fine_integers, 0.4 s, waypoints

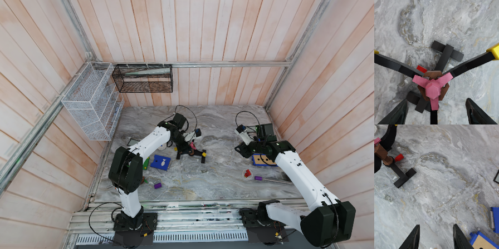R 296 -217 178, 51 34 -79, 56 -83 0, 41. L 339 46 122, 12 -46 -88, -96 -27 1, 74. Camera -117 59 880, 63 -1 -78, -2 -100 0
29630,-21736,17787,-26814,-8234,-9169,4106,33937,4562,12162,22192,-16871,5500,7403

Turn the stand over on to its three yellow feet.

29669,-21731,17844,-26807,-8236,-9199,4166,34882,3086,9933,22206,-16754,5727,7397
